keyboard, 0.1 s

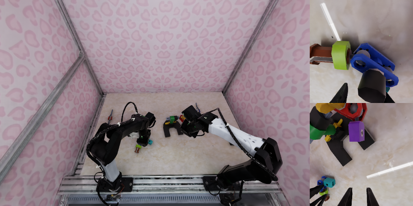R 174 731 396, -22 93 28, 81 34 -48, 20. L -76 829 368, 2 100 -8, 24 7 97, 41. Camera 872, -1 75 66, 100 1 0

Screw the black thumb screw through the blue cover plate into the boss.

R> x1
